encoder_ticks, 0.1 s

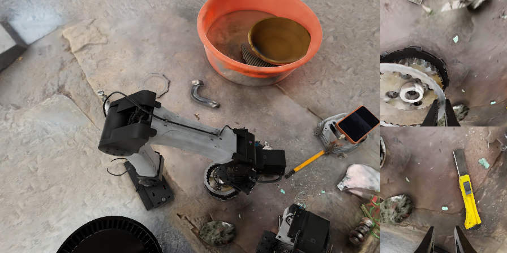R joints 32 69 52 -64 1 2, 183 -119 115, 14 8 -99, 51 -86 0, 27. L joints -36 85 56 -54 6 -58, 211 62 76, 5 -15 -99, 37 -92 16, 10. Camera 14 3 793, 22 37 -90, 86 -52 0
2416,2834,2645,1317,2054,2070,27,1636,3015,2683,1439,2113,1387,10

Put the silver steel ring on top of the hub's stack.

2416,2834,2645,1317,2054,2070,28,1630,3018,2695,1437,2107,1364,0
